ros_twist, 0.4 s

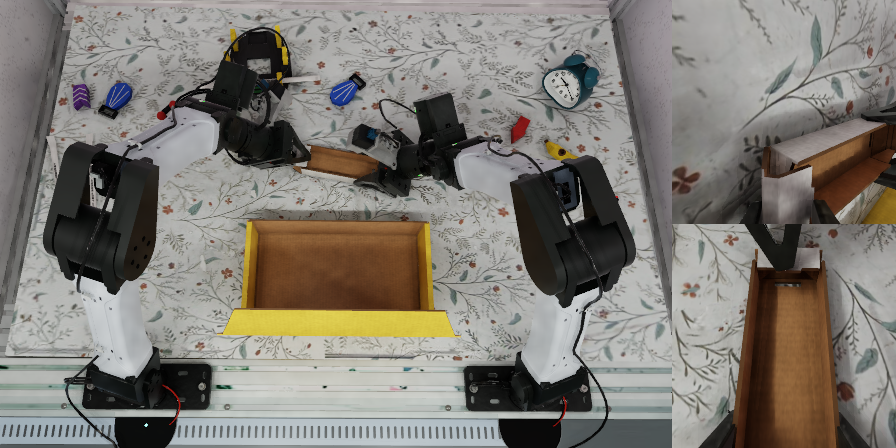R 381 -44 13, 14 75 -64, 98 -19 0, 51. L 400 73 27, 10 -66 -75, -14 -75 64, 25. Camera -6 11 867, 31 -1 -95, 1 -100 1

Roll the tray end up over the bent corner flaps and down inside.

right_twist: {linear: {x: 0.000, y: 0.000, z: 0.000}, angular: {x: 0.00, y: 0.00, z: 0.00}}
right_gripper: {position: 0.047}
left_twist: {linear: {x: -0.001, y: -0.005, z: -0.005}, angular: {x: 0.38, y: -0.22, z: 0.08}}
left_gripper: {position: 0.025}
